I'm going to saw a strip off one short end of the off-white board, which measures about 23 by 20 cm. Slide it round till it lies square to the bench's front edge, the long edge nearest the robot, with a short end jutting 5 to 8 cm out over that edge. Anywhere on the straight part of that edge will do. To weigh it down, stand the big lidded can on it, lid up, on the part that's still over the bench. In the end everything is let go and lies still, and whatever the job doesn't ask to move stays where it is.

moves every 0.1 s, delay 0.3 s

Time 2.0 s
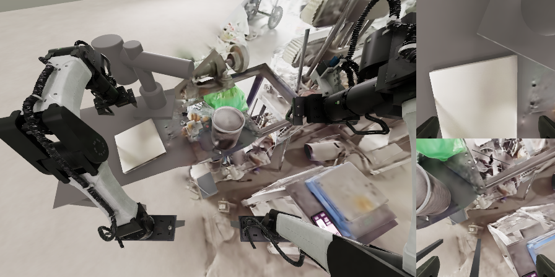C559 R568576313503588548600499496094 L408610351493598518590499543094

L480536511492490499500
L483538505491491499500
L486534502492493500500
L488523501494494501500
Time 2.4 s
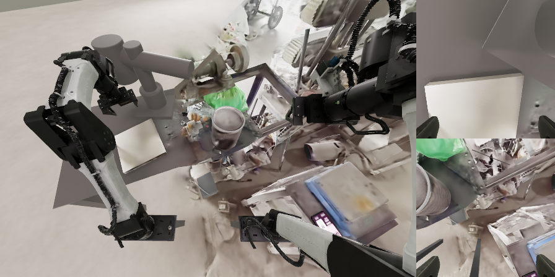C559 R568576313503588548600499496094 L403618358493599514586499551094

L490519499495496501500
L490517499497497501500
L490518499497497501500
L490519500497497501500
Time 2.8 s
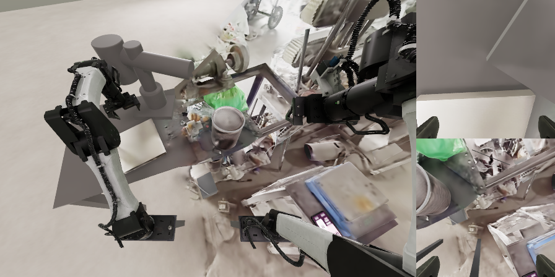C559 R568576313503588548600499496094 L400628361494599508584501555094

L491522499496497501500
L492522498496497501500
L491520498497498501500
L491519498497498501500
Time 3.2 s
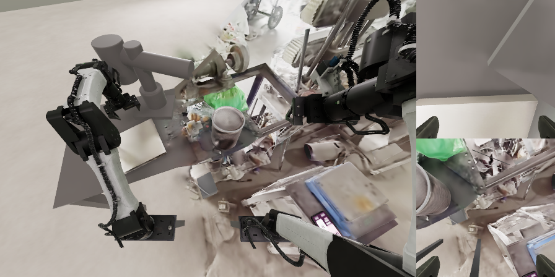C559 R568576313503588548600499496094 L400630362494599508583501555094

L491520498496498501500
L492519498496498501500
L493517497496498501500
L493513497497498501500
